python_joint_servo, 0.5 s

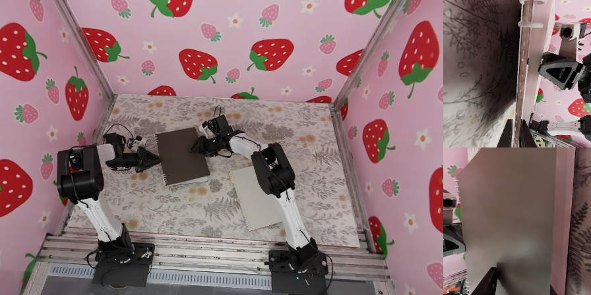R joints 34 137 101 -17 -43 37, 413 102 49, 0 82 -58, 20 -57 -80, 39. L joints 15 110 58 -30 66 -9, 352 241 68, 28 -87 -41, 15 -39 91, 8. Camera -145 -46 972, 53 3 -85, 5 -100 0
right.servo_j([0.593, 2.395, 1.772, -0.289, -0.751, 0.643])
right.gripper.move(0.039)
left.servo_j([0.262, 1.924, 1.007, -0.530, 1.145, -0.162])
left.gripper.move(0.008)

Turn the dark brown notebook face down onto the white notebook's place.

right.servo_j([0.573, 2.303, 1.582, -0.167, -0.732, 0.687])
right.gripper.move(0.038)
left.servo_j([0.254, 1.956, 1.028, -0.519, 1.167, -0.155])
left.gripper.move(0.000)
